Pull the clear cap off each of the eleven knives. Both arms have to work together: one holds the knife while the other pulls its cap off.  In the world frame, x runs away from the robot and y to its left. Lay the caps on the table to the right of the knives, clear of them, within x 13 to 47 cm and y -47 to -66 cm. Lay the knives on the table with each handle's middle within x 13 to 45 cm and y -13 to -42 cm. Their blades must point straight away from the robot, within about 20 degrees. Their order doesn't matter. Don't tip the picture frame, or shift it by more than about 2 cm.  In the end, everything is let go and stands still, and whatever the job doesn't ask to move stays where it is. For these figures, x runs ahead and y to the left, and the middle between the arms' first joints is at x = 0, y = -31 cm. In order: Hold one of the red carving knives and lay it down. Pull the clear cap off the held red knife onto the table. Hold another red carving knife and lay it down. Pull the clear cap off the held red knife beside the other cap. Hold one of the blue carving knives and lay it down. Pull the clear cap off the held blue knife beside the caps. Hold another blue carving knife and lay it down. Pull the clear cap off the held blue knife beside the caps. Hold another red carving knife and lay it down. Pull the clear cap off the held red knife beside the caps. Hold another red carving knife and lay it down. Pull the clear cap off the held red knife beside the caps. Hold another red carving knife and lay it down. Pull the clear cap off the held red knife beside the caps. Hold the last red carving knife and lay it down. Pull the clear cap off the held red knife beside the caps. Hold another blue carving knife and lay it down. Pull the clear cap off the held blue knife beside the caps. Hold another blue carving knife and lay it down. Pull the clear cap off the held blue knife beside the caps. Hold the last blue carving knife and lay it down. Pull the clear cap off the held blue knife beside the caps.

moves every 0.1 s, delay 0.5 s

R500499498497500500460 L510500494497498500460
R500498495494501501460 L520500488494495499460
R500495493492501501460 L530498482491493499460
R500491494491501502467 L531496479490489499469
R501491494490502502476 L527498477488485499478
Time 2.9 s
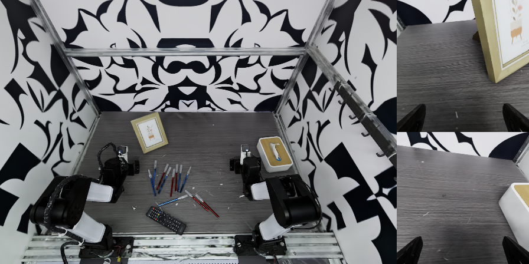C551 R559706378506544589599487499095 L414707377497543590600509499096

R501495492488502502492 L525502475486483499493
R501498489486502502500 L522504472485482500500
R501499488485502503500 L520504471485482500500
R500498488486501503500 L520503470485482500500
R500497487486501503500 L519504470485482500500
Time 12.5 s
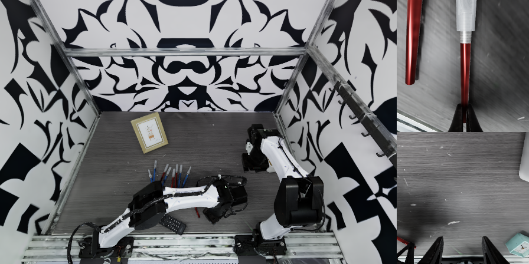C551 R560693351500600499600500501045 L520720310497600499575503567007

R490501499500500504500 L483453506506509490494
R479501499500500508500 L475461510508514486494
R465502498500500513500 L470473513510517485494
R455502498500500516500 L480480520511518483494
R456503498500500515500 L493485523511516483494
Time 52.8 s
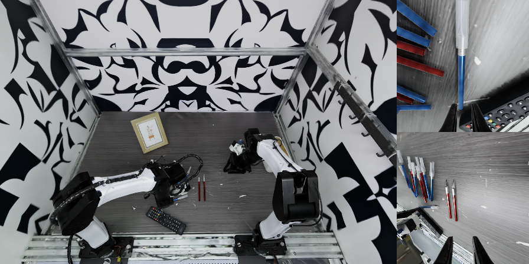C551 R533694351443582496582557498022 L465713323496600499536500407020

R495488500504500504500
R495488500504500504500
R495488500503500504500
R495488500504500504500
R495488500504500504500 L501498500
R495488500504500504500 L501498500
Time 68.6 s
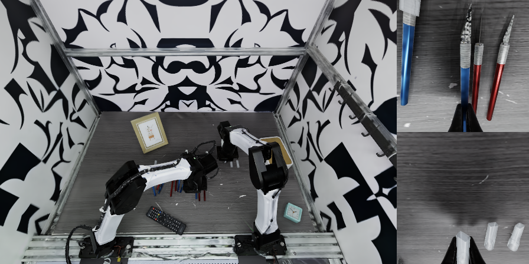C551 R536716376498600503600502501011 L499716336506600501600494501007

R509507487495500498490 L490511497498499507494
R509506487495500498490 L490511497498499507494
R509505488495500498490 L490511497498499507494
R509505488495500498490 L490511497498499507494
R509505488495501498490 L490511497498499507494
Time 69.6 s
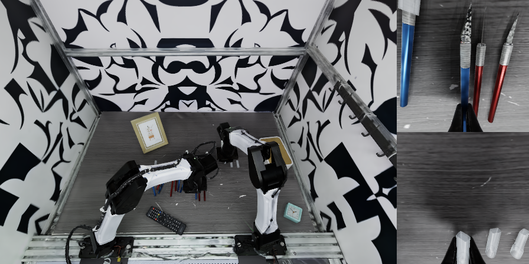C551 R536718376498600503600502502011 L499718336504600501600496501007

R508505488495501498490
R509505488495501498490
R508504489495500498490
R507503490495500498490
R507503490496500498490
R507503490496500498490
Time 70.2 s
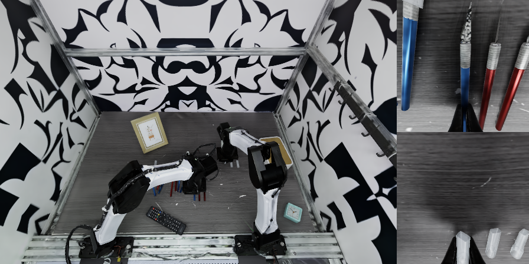C551 R536718376498600503600502502011 L497720336501600500600499502007

R507503490496500498490
R506503490496500498490
R506503490496500498490
R506502491496500498490
R505502492496500499490
R505502493496500499490
R505501493497500499490
R504501493497500499490
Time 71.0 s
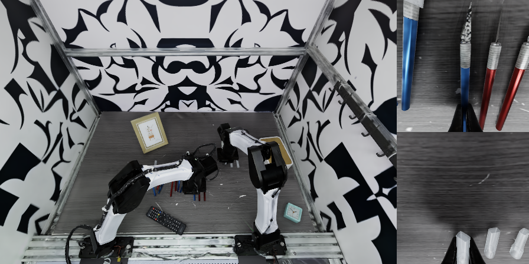C551 R537719375499600502600501501011 L497720336501600500600499502007

R504501493497500499490
R504501493497500499490
R504501493497500499514 L499500500500500501514
R504501493497500499513 L499500500500500501514
R504501493497500499511 L500500500500500500511
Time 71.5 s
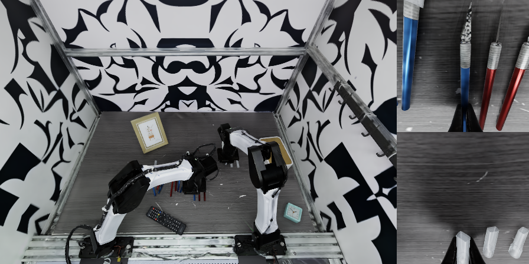C551 R537719375499600502600501501011 L497720336500600500600500502007

R503501494 L502500502
R502501495 L503500502
R501501497 L503500502
R501490498 L503490502
R501479499 L503480502
R497462494500500504500 L500464506502503499500
R492445492502500508500 L499449511502506497500
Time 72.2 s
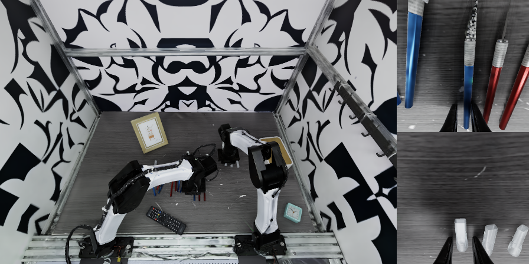C551 R538719374499600500600501501022 L496720335499600499600501502019

R486443483503500515500 L492455518503512496500
R480446475503500521500 L483467523503517497500
R476456468502500524500 L476482526502520498500
R476467464500500524500 L476491525502522499500
R479477474500499519500 L484494518502518499500
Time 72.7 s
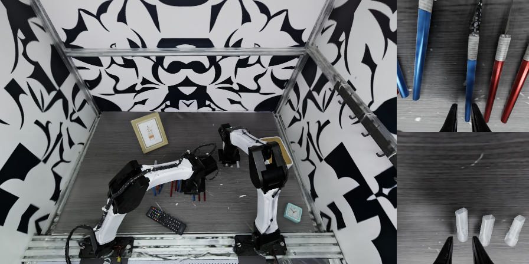C551 R539716371500600496600500501022 L496716334497600497600503500019

R480478480501500518500 L490500514502515498500
R482478484502500517500 L495503512503512497500
R483478484502500517500 L496507512503510497500
R484477488503500516500 L499505514504508496500
R486481493503500512500 L503501514505506495500
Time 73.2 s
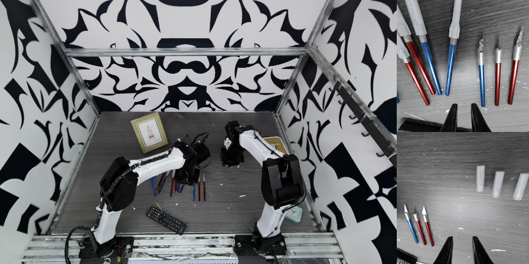C551 R534701361480598498598520500022 L488708342498600497598502482019

R487484494503499511500 L505501513505504495500
R488485495503499510500 L506501511504502495500
R489485494503499510500 L506501510504501495500
R489484495504500510500 L506501510504500496500
R490484495504500509500 L506502509504500496500
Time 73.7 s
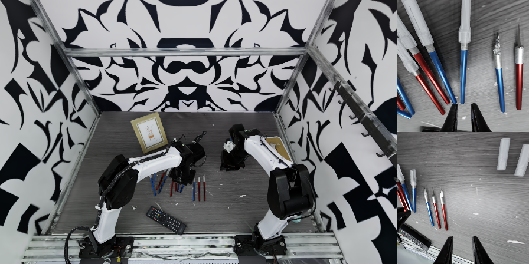C551 R530696354465594497594535499022 L484712344496600496595503469019

R490484496504500509500 L506502509504500496500
R491485499504500508500 L506502508504500496500
R492488500504500507500 L506500508503500497500
R493489501503500505500 L506498509503500496500
R494490502503500505500 L506497509503500496500
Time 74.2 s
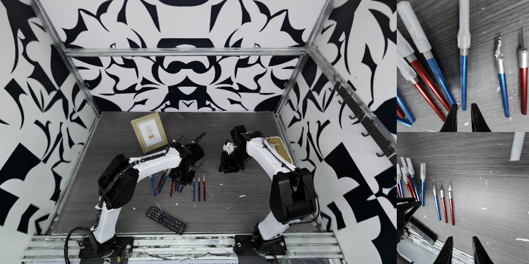C551 R528695351458591496591542499022 L484714344497600496594502467019

R494489503504500505500 L506497509503500497500
R494489503504500505500 L506497509503500497500
R494490503504500504500 L506497509503500497500
R494490503504500504500 L506497509503500497500
R494490503504500504500 L506497509503499497500
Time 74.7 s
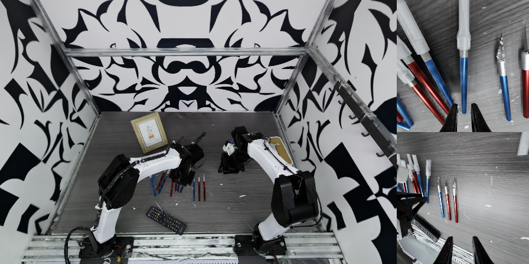C551 R527693350455589496589545499022 L483715344497600497594502466019

R494490503504500504500 L506497509503499497500
R494490503504500504500 L506497508503499497500
R495490502503500504500 L506497508503499497500
R496493502502500503500 L506497508503499497500
R497496501 L506497508503499497500
R498498501 L506497508503499497500
R499498502 L505497507503499497500
R499498502 L504497506502500498500
R499498501 L503497504
R499498501 L502497502
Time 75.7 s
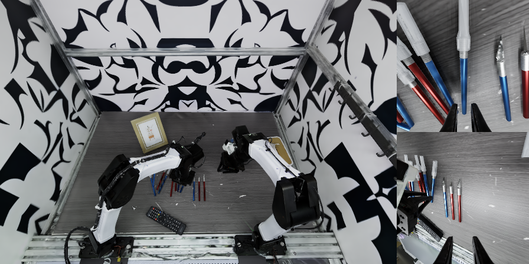C551 R526691350453588498588547500022 L484715345497600497594501466019

R498498501 L502498501
R498498501 L501498501
R499498501 L501498501
R499498502 L501499501
R499498502 L501499501
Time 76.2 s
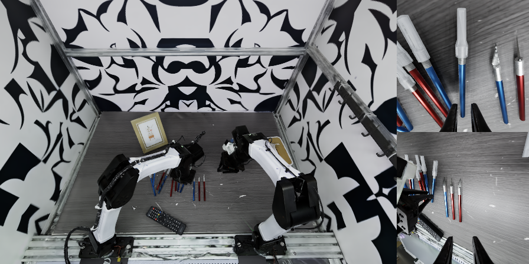C551 R526691350452588498588548500022 L485715346499600499594500467019

R499498501 L501498501
R499498501 L500501501
R499498502 L499504502
R499498501 L499506502
R499498501 L497509501
R499498501 L495511499
R499498501 L494513498
R498498501 L495513498
R499498501 L497513498
R499499501 L497514497
R499499502 L497515497
